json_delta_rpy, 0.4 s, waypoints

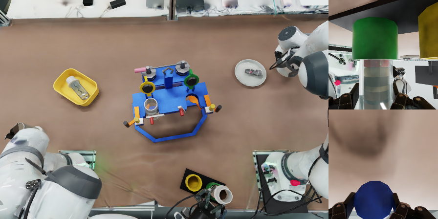R 541 -735 78, -1 -70 -71, 100 -1 0, 62. L -105 -185 113, 68 -70 -22, 72 70 1, 52. Camera -14 30 934, 33 2 -94, 0 -100 -2

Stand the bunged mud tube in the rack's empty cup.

{"right": {"position": {"x": 0.1, "y": -0.1, "z": -0.1}, "grip": 0.27}, "left": {"position": {"x": -0.5, "y": -2.0, "z": -18.5}, "rotation": {"roll": -0.3, "pitch": -0.3, "yaw": 0.2}, "grip": 0.15}}
